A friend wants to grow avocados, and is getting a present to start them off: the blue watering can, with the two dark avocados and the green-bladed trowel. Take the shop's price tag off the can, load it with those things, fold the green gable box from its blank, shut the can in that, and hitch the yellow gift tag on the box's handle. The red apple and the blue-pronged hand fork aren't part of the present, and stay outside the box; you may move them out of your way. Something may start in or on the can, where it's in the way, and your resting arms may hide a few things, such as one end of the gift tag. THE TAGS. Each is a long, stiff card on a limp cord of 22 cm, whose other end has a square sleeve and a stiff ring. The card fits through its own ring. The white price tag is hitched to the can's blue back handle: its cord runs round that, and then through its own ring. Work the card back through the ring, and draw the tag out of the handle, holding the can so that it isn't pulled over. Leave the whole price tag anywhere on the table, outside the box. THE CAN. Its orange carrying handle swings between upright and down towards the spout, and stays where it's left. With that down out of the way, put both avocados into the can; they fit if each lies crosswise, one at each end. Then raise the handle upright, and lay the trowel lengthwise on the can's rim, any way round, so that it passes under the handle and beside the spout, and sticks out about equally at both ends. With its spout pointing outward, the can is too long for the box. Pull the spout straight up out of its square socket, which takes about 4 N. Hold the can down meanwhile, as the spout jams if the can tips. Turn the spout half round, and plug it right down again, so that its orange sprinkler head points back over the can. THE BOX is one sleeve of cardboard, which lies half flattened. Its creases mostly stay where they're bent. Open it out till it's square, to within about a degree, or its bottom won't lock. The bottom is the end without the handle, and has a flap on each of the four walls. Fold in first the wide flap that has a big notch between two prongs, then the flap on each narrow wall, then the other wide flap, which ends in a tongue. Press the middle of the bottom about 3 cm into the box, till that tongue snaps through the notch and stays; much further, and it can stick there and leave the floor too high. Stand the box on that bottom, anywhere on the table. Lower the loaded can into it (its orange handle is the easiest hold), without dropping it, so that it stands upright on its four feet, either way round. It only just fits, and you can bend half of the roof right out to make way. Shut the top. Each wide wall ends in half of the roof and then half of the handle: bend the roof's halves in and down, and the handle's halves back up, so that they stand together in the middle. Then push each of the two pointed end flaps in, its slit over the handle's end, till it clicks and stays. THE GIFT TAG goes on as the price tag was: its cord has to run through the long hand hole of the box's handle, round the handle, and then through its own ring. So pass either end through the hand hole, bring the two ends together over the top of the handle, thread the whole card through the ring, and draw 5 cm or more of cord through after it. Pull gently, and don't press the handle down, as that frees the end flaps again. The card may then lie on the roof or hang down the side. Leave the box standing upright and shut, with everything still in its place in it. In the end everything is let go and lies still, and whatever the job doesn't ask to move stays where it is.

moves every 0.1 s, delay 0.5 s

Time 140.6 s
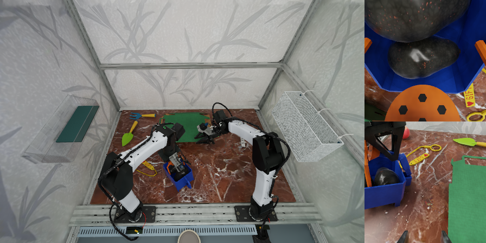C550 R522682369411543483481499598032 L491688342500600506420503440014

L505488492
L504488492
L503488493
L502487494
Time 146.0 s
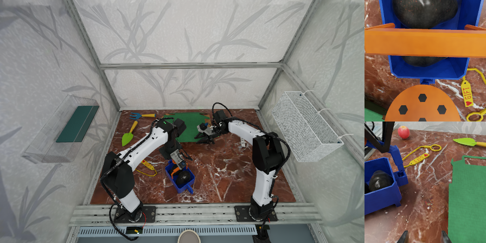C550 R522682369411543483481499598033 L494681341505600500420504440014

L501509496495502500490
L501509496495502500490
L501509496495502500490
L501509496495502500490
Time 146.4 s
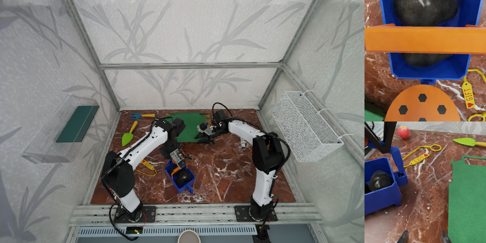C550 R522682369411543483481499598033 L494681341506600499419504441014

L500508496496501500490
L499506497497501500490
L498503497
L498503498
L498503498
L498503498
L498503498
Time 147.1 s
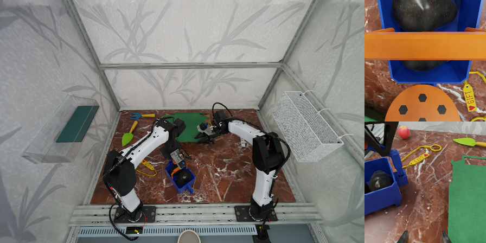C550 R522682369411543483481499598033 L495683341506600496418503442014

L498503498
L498503498
L498503498
L499502499
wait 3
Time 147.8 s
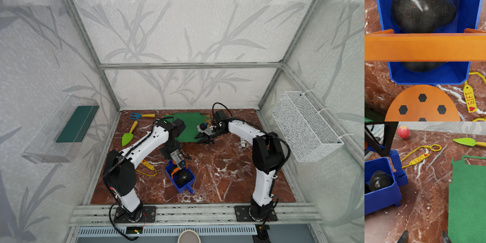C550 R522682369411543483481499598033 L495683340506600496418503443014

L499500500
L498500500
L497501500
L497500500
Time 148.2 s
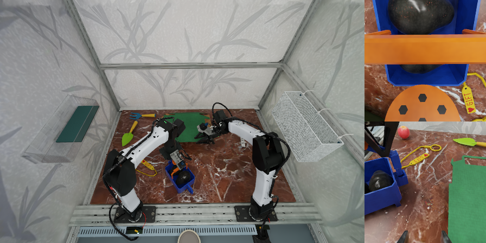C550 R522682369411543483481499598033 L494684340506600495418502443014

L498500500
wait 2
L500498500
L500499500
L500500500
L500501500
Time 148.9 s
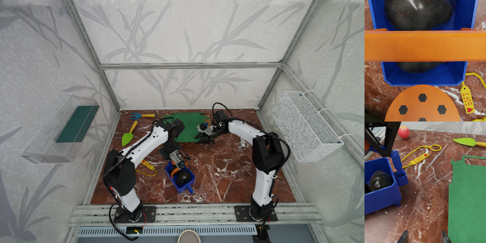C550 R522682369411543483481499598033 L494684340505600494418501442014

L501501501
L501501501
L500501501
L500502501
L500502501
L500502500
L500502500
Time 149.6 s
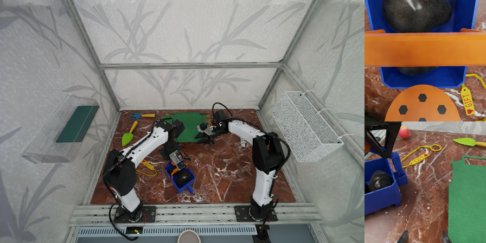C550 R522682369411543483481499598033 L494685340506600494418501443014

hold
hold
hold
L500498501
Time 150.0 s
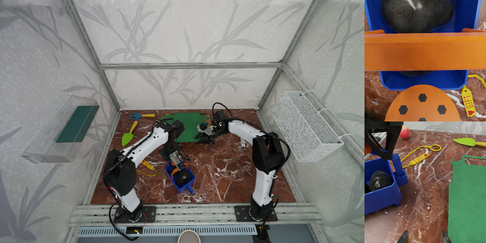C550 R522682369411543483481499598033 L494686340506600494418501443014

L500498501
L500498501
L500498501
L500498501
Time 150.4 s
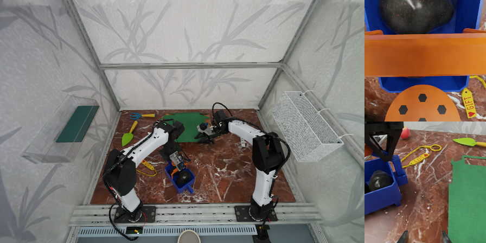C550 R522682369411543483481499598033 L493687340506600494418501443014

L500498501
L500498501
L500498501
L500498501
L500498501
L500498501
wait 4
L500502500
L500504500
L500507499
